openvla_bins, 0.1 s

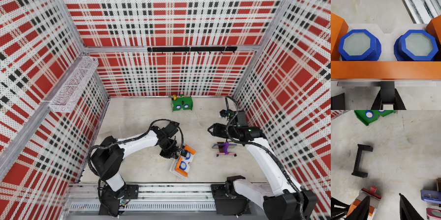R 271 120 775, -35 10 93, 92 24 32, 39. L 54 272 797, 44 69 57, -43 72 -54, 16. Camera 885, 0 -63 -77

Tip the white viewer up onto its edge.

128 128 128 128 128 128 103 127 124 124 144 127 145 0
